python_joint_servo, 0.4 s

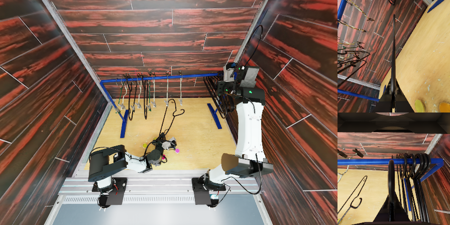R joints -12 93 118 -53 -14 -8, 442 -351 427, 88 7 -46, 8 -100 0, 4. L joints -70 110 38 72 -60 59, 276 -21 148, 98 -17 -1, -10 -50 -86, 2. Camera -47 -63 796, 62 0 -79, -1 -100 0
right.servo_j([-0.211, 1.623, 2.060, -0.927, -0.252, -0.132])
right.gripper.move(0.004)
left.servo_j([-1.219, 1.919, 0.660, 1.254, -1.044, 1.028])
left.gripper.move(0.002)

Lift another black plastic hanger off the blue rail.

right.servo_j([-0.202, 1.780, 2.213, -0.902, -0.234, -0.113])
right.gripper.move(0.000)
left.servo_j([-1.219, 1.919, 0.660, 1.253, -1.044, 1.028])
left.gripper.move(0.000)
